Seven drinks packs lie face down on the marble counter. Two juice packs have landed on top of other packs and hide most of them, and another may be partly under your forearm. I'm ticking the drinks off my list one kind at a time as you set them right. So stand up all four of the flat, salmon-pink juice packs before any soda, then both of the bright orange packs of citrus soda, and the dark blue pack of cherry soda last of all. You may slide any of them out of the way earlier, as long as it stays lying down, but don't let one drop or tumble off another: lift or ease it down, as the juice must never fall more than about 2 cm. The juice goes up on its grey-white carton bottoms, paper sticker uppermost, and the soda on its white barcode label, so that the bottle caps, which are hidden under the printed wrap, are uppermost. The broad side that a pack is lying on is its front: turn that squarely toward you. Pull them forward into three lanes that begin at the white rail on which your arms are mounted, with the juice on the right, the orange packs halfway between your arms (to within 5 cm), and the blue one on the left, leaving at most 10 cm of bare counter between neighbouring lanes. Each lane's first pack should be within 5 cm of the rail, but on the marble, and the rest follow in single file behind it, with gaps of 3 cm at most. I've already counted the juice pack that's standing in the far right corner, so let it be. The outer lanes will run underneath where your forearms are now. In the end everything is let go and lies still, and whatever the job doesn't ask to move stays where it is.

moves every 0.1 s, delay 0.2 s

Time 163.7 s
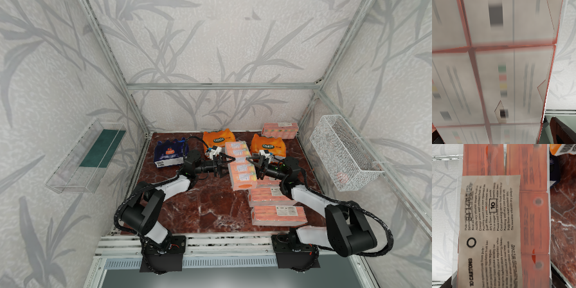C550 R534663356406502535500600494069 L522661353600501508501400501089

R500497500 L499502502
R500496500 L499501502
R500496500 L491501501
R500496500 L484501500
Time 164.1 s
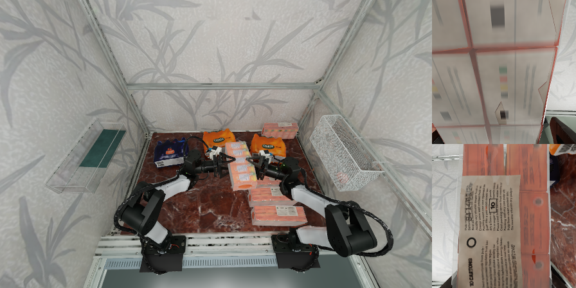C550 R534663356406502535500600494069 L522661353600502508501400502089

R500496500 L477501498
R501496501 L470502498
R503498503499501499490 L463502498
R506499505497502498490 L461503498
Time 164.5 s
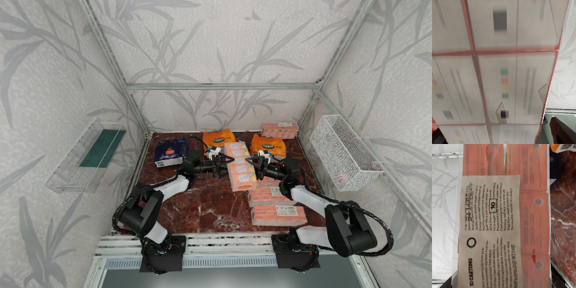C550 R533663355406502533500600494069 L519661352600502507502400503089

R512501512486505495490 L472503497
R517500517476507492490 L484504496
R517489520471510491490 L495515494496502501500
R516475520473512492490 L498522496493502502500
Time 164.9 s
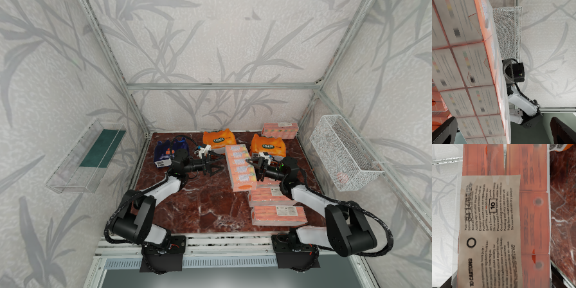C550 R535669357407510535504598482069 L509656354599499511500400498090

R515470515474513492490 L498523497493501502500
R514472510472513492490 L499521499493500502500
R514481505469514491490 L500515501494500502500
R514489503466516490490 L500509502496500501500
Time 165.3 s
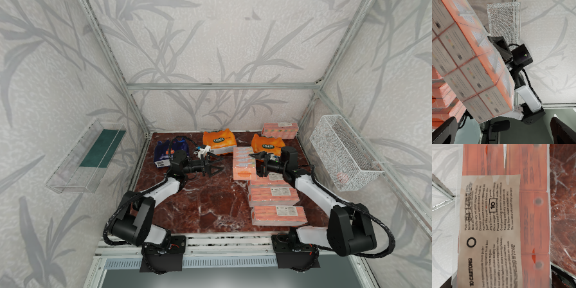C550 R542672366419537545510585448069 L508658352600499509500400498090

R515500500465518487490 L500504501
R518508498465520485490 L500503501
R520512492466519480490
R522513489467519477490
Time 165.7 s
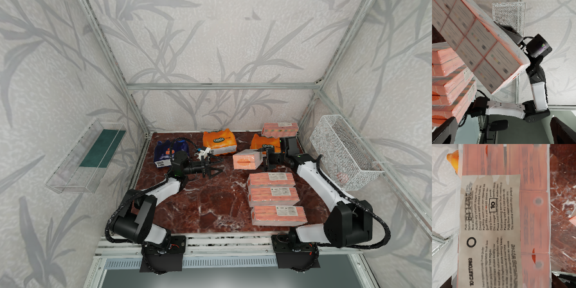C550 R551674371440566546510562422069 L508661352600501509500400501090

R527514487470518471490
R533516486471517466490
R540519482472515460490
R547522477472513456490
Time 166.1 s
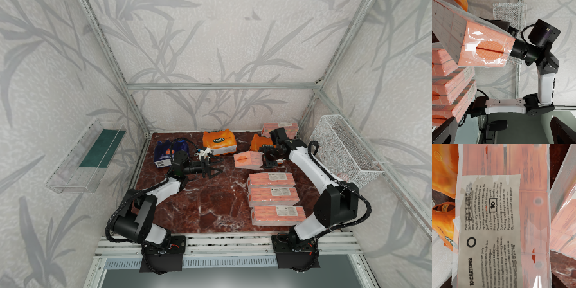C550 R559682373472591531507534406069 L508661352600501509501400502090

R545524480475512457490
R543523484478510459490
R539522485480509462490
R536520484481509464490
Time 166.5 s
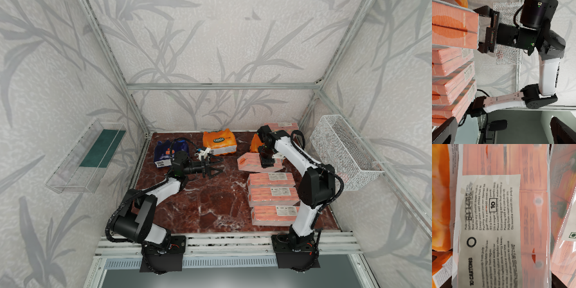C550 R566692377509598516505516401069 L508661352600501508501400502090

R533509477483507472490
R531503469483505478490
R529497464483503482490
R529496464483503484490
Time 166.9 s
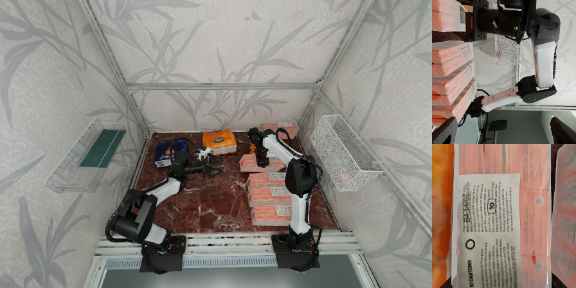C550 R568700382529595512501512401069 L508661352600501508501400502090

R529496464483503484490
R529496463483503484490
R528495463483502485490
R526494464483501486490
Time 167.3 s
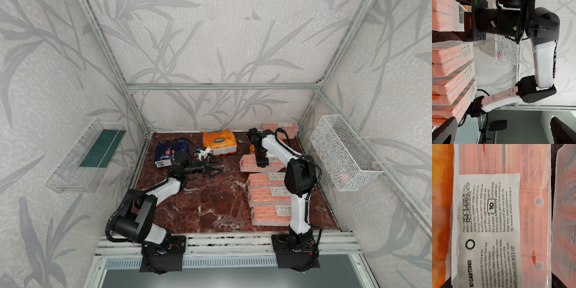C550 R568701383530595512500512401069 L508661352600501508501400502090

R523492465484500488490
R520491465484500489490
R517490467485499491490
R514489470487499492490
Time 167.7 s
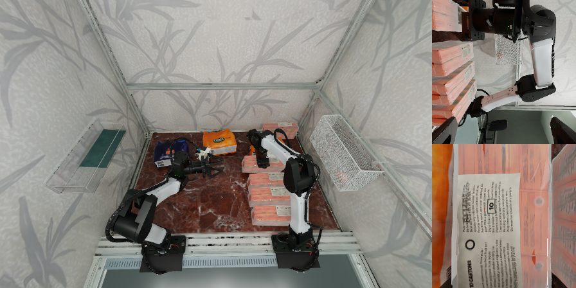C550 R571702382535593509498510400069 L508661352600501508501400502090

R512490473488499493490
R510491476489499494490
R508492478491499495490
R507493481492499496490
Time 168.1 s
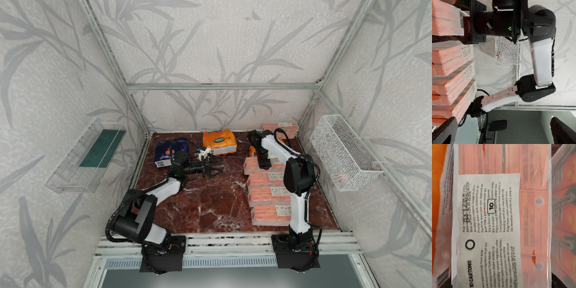C550 R573701379539592505499506400069 L508661352600501509501400502090

R506495483493499497490
R505496485494500498490
R504496488495500499490
R503496491496500499490
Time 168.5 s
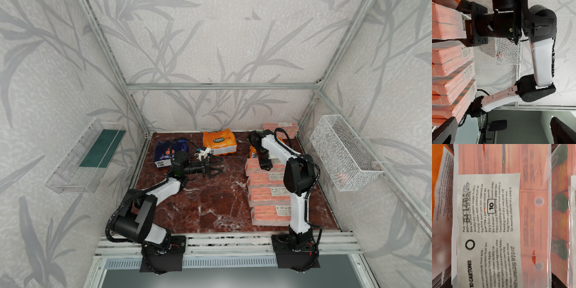C550 R575700377541591501499502400069 L508661352600501509501400502090

R502497494
R501497496
R500498498
hold
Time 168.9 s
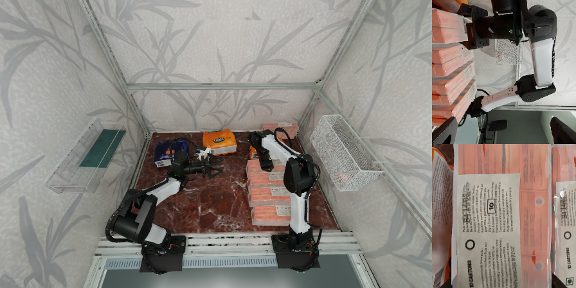C550 R576700374543590498499498400069 L508661352600501509501400502090

hold
R500506500
R500512500
R500515500
R500519499
R500520499
R500519499
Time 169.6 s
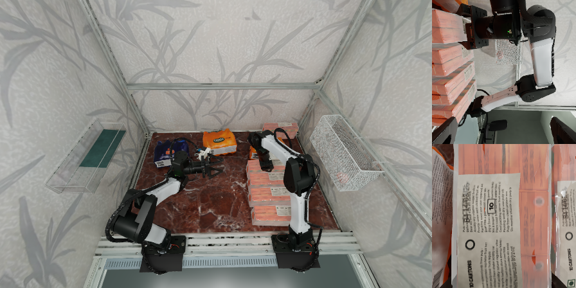C550 R576701374543590498499498400069 L508661352600501509501400502090

R499518500
R499519499
R500519498
R500520498
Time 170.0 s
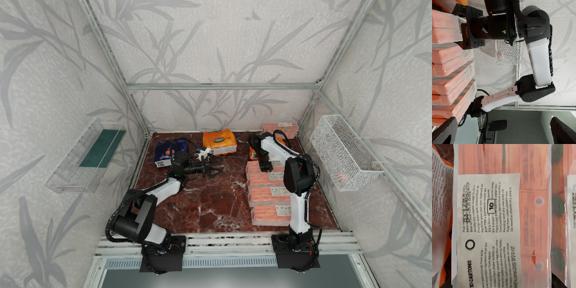C550 R575704375542591498499499400069 L508661352600501509501400502090

R500519498
R500519497
R500519497
R500519497
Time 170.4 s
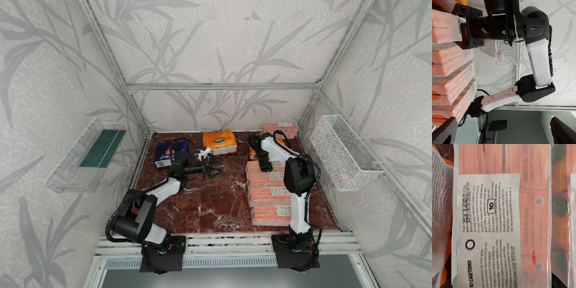C550 R575704375542591499499500400069 L508661352600501509501400502090

R500518497
R500518497
R501518497
R501517497
R500517497497500499490
R500516497497500499490
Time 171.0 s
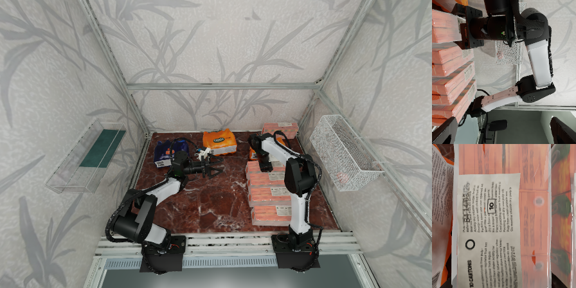C550 R575704375542591501500501400069 L508661352600501509501400502090

R500516497497500499490
R500516497496501499490
R500515497496501499490
R500515497496501499490
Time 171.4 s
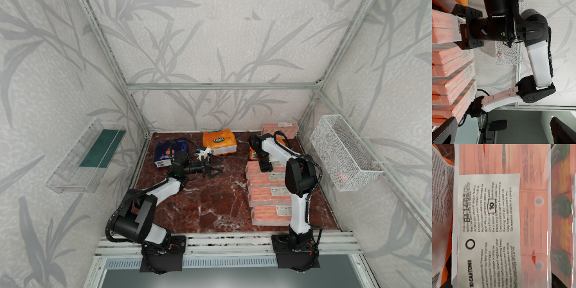C550 R576704375542591501500502400069 L508661352600501509501400502090

R500508499498500500490
R500500501499500500490
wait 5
R500494501499500500514
R500488500500500500513
R499472499501499502510 L499502504500499501500
R494462495500498507500 L499504508500498503500
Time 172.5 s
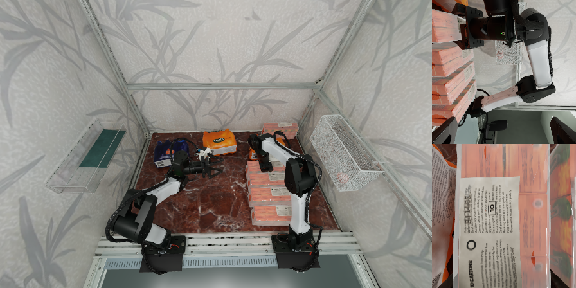C550 R577703376544590502500502400076 L508661352600501509501400502090

R493454498506493512500 L495514526500494508500
R493449497511488516500 L492520544500490513500
R496449497515483518500 L487527562500486521500
R497453501518480519500 L483534570500484527500
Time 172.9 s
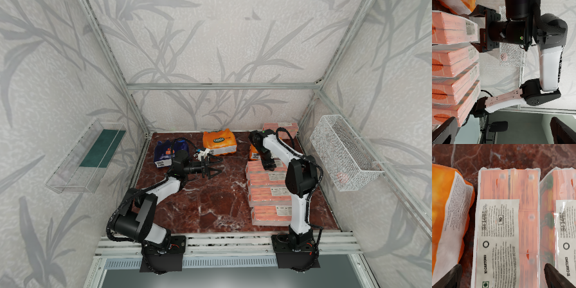C550 R579694376547588505503504400081 L507665355599505511505400505090

R494461508521476518507 L476542570501483534500
R490466514523473518507 L470550566501483540500
R485467519526471516509 L461554560502486547500
R483462524529470515505 L454553556504489553500
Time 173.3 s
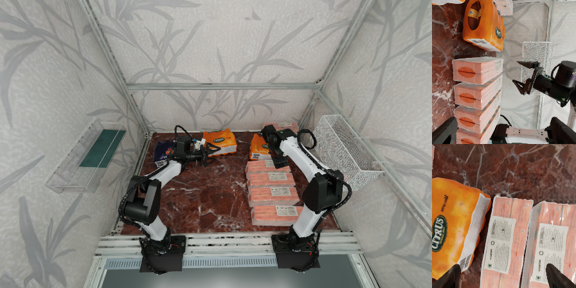C550 R585678372539588525517520404085 L502673378592529527528404506090

R480459526532470512500 L452552553506495552500
R479455527534469510500 L452552550507500549500
R477458527532472509500 L465551544506506534500
R476459527531474508500 L477548540505511520500
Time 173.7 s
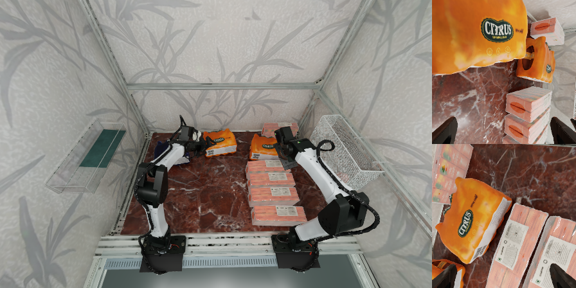C550 R588670372529582549535539415092 L491687399567564539567426507090

R475466526524478508500 L488530525503509510500
R475473523519482508500 L495510513503506505500
R475476521515485509500 L501493504504504502500
R476479517513487509500 L503485505505503501500
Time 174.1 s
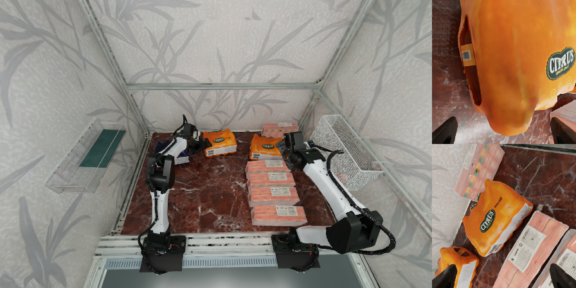C550 R588665374521572566546552428092 L483704410554576535581442501090

R477481514511488509500 L503485505504502500500
R478481514511488509500 L503485505504501500500
R479482512510489509500 L503488504503501500500
R482484511509491508500 L503493501
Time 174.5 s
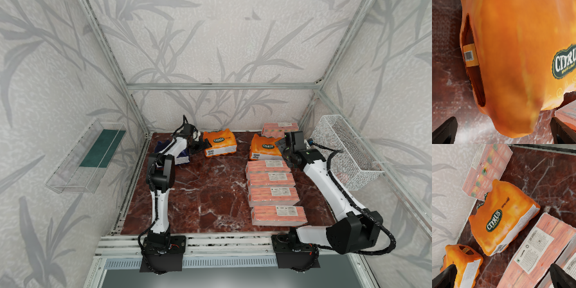C550 R587664376518570569548555432092 L483704410554576535582443498090

R485488509507493507500 L501495500
R488493508505495506500 L500496500
R491497505503496504500 L500497500
R495499503501498503500 L500497500
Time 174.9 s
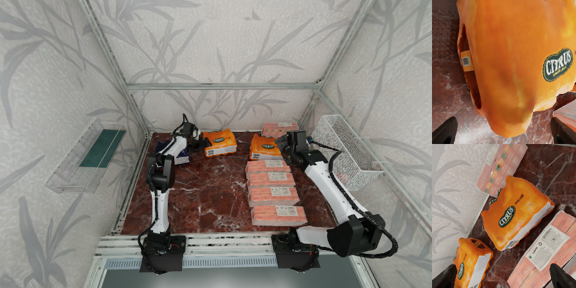C550 R584660378511566575549562439092 L483702411554576536582443497090

R498500501 L500497500
L500497501
L500497500
L500497500
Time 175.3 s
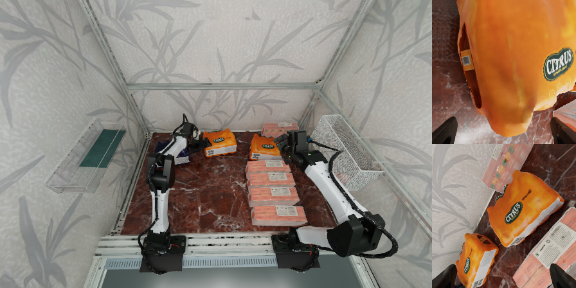C550 R582659379506565576549564441092 L483702411554576535582443497090

L500497501
L500497500
L500497500
L500497500
L500498500
L500498500
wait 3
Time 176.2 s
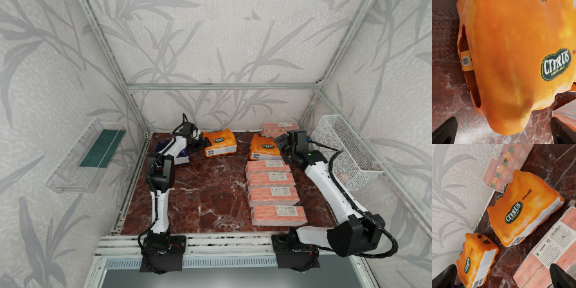C550 R582659379506565576549564441092 L483701411554576536582443497090

hold
L510500504
L519500507
L536493505502501496500
L549494499502504492500
L546503494500501492500
L542503494500497492500
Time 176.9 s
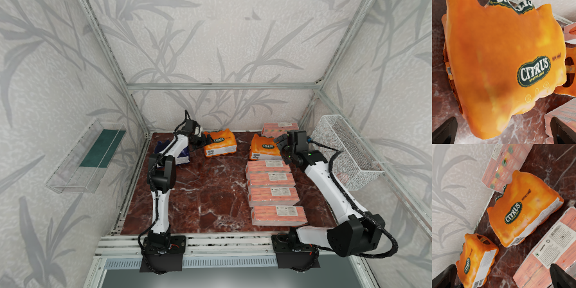C550 R582660379507565576549564441092 L489696413555574539581442494090

L549502493502494492500
L557500492502492492500
L565498492502491491500
L568497493502490490500
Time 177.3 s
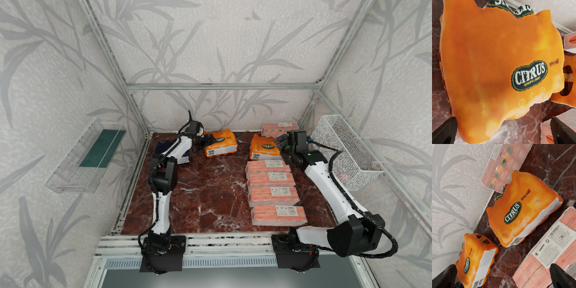C550 R582660379507565576549564441092 L491696413550574545582443502090

L567496497503488489500
L562495501504486489500
L556496507504484489500
L552496513504482490500
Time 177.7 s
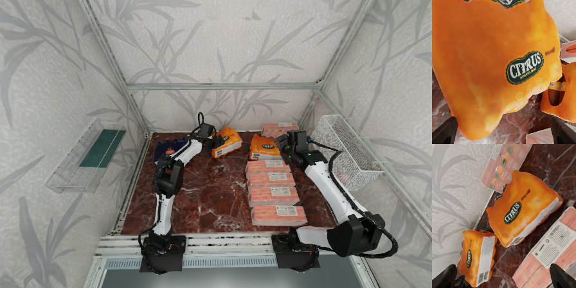C550 R582660379507565576549564441092 L505695411543574552581443514090

L550497519504481490500
L550499521505481491500
L544509520502480493500
L533521519499478496500
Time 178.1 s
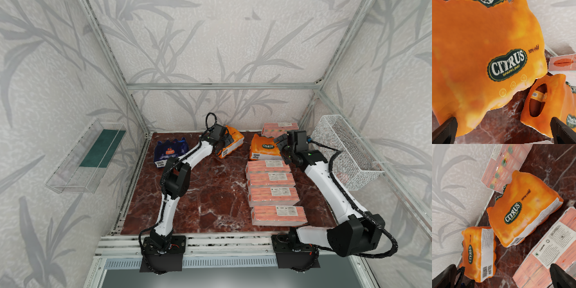C550 R582659379507565576549564441092 L518690412537570561574438525090

L520528521495476500500
L512532520494475502500
L504534513493480503500
L496539503492486505500
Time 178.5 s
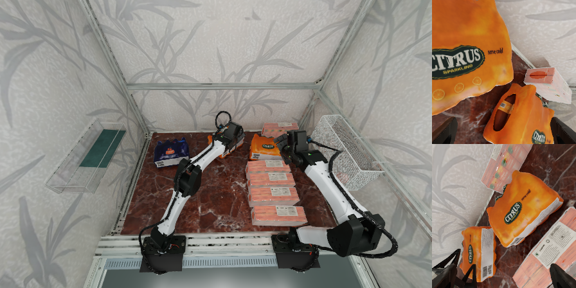C550 R582660379507565576549564441092 L532686419533563571563430533090

L481553476486491511500
L471561458483494515500
L475552461486496513500
L490518480495497505500
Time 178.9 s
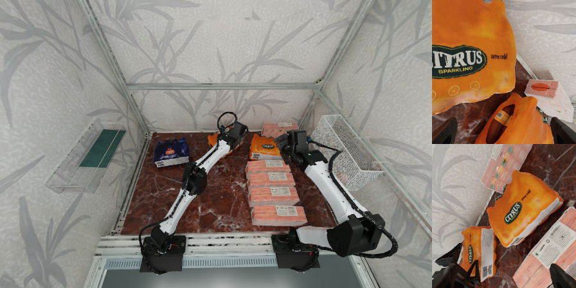C550 R582659379507565576549564441092 L531693418522569569561435546090

L500494498502498500500
L500493502503498499500
L499496502503498500500
L499497502502498500500
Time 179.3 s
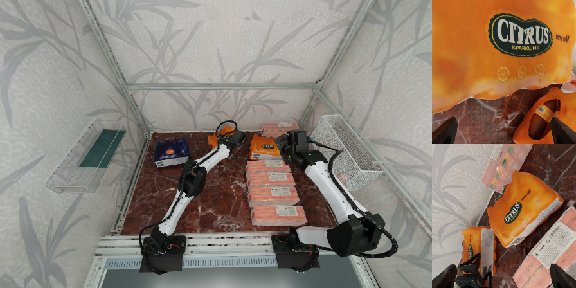C550 R582659379507565576549564441092 L527702410515577561566446552090

hold
L499503499
L499504499
L500504498
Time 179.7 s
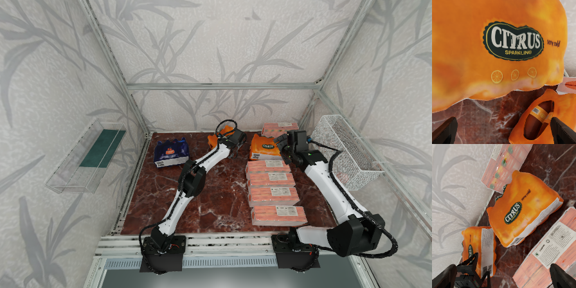C550 R582659379507565576549564441092 L527700411515576563564444552090

L500503498
L500502499
hold
hold
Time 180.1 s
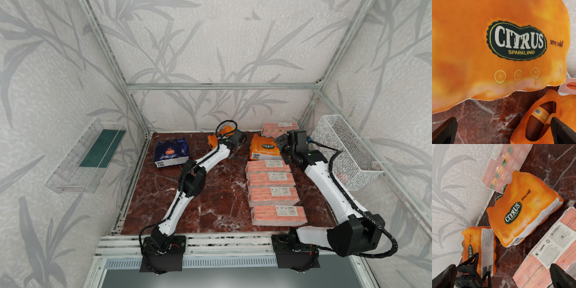C550 R582659379507565576549564441092 L527701411514576563564444552090

hold
L499483492501504503500
L498465485501509506500
L491447493505519509500
L485437504508527511500
L475453527511533512491
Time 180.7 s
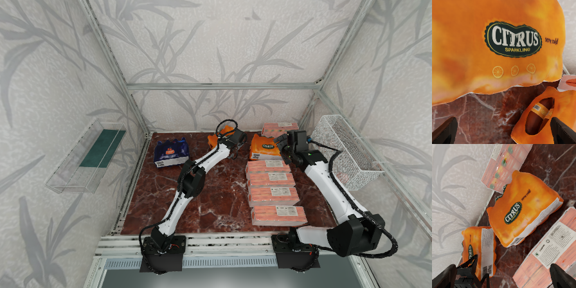C550 R582659379507565576549564441092 L527697409515576563568446549090

L464472547513535513491
L454498558514533515467
L455510560515533514471
L461519556516532514460
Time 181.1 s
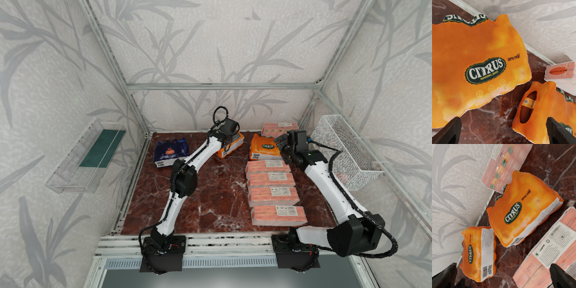C550 R582659379507565576549564441092 L518681416524571566583450524075

L465531553515532515470
L463540550516532516465
L458541548518531516480
L458539545522533516486
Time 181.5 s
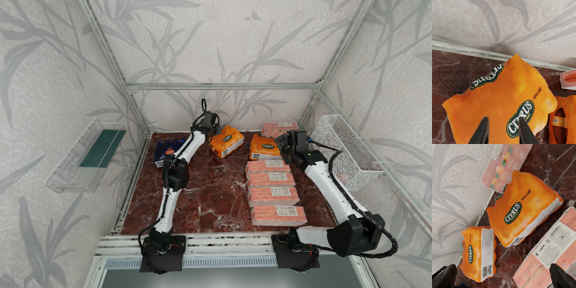C550 R582659379507565576549564441092 L500683433531566569592460496021

L460541541525535517500
L480554529525538515500
L498566519524540514500
L517564506520536509500
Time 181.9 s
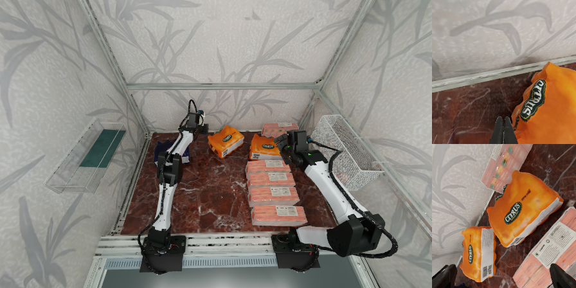C550 R582659379507565576549564441092 L482692446539558571592479467000

L528555500517532505500
L525533497512523502500
L518516500510516500500
L513509500507511499500
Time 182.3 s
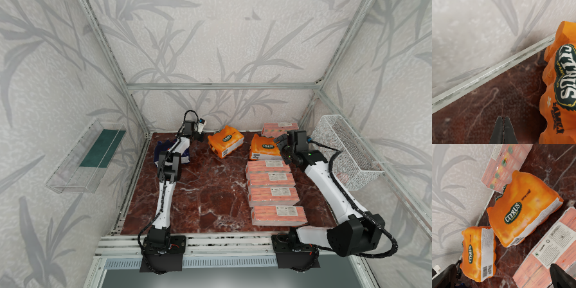C550 R582659379507565576549564441092 L482709448553553566580494441000

L510511500504508498500
L508514499502506498500
L507516498500506498500
L505516498500504499500
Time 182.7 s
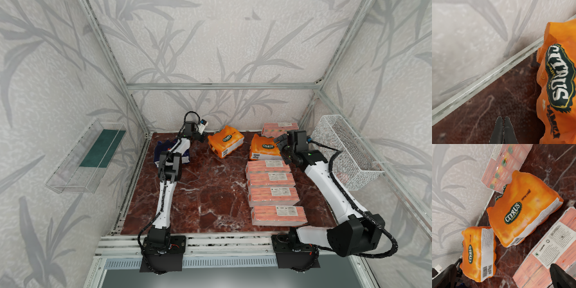C550 R582659379507565576549564441092 L484708449557549566576499435000

L503514498499503499500
L501506500
hold
L500496501
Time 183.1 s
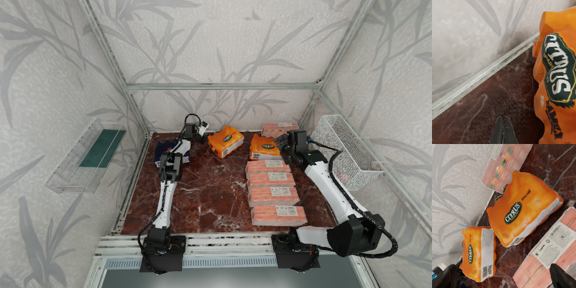C550 R582659379507565576549564441092 L486713448561549563573498431000

L499496502
L499497502
L499497501
L499497501
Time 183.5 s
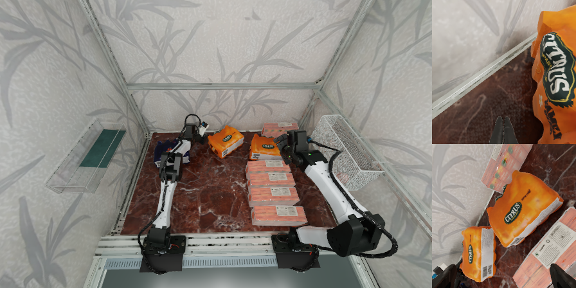C550 R582659379507565576549564441092 L486713448561548563572498431000

L499497501
L499497501
L499497501
L499497501
L499498501
L499498501
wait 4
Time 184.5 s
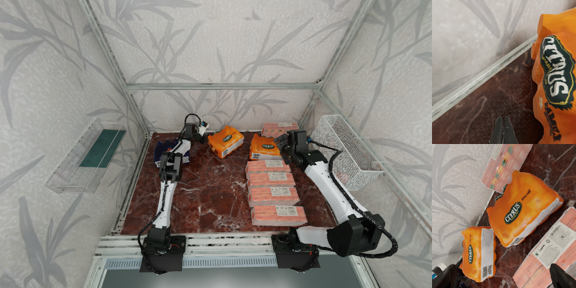C550 R582659379507565576549564441092 L486712448561547563572498431000

hold
L505501493
L511502486499500500500
L524504473497504499500
L537497464496508497500
L533488465499507496500
L534484464500507496500
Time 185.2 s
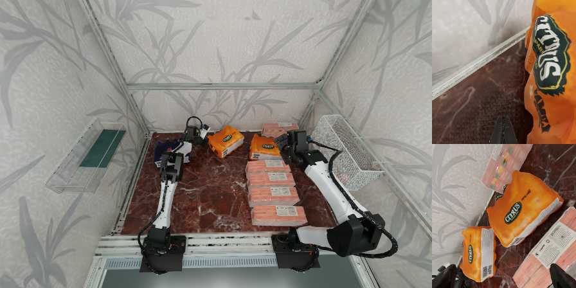C550 R582659379507565576549564441092 L488717444561551561572496431000

L537483461502507496500
L540482460502506496500
L544482458503506496500
L546481459503506496500
